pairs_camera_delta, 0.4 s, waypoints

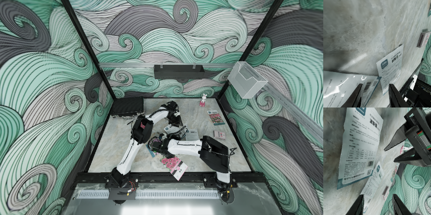R 119 227 746, 45 -21 87, 23 -91 -35, 38. L 154 152 843, 63 62 46, 74 -29 -61, 37. Camera 795, 0 -64 -77

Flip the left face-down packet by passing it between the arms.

R: position x=-28 y=+18 z=+15 rotation rx=+4.9 ry=+0.0 rz=-1.3 | L: position x=+0 y=+0 z=+0 rotation rx=+0.0 ry=+0.0 rz=+0.1 grip=+1
